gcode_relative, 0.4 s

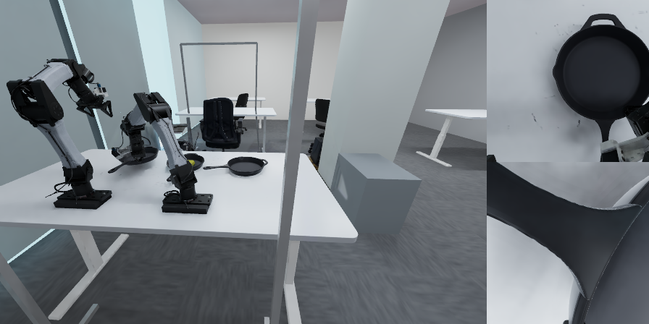R 282 140 74, 29 25 -93, 78 50 37, 4. L 275 279 328, 49 0 -87, 0 -100 0, 94. Camera -650 -505 487, 92 6 -40, 7 -100 0

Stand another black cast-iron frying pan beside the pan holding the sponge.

T1 G91 G1 X-0.5 Y-0.9 Z-20.5 A0.0 B-0.1 C0.0 S0.0
T2 G91 G1 X0.0 Y0.0 Z0.0 A0.0 B0.0 C0.0 S94.6
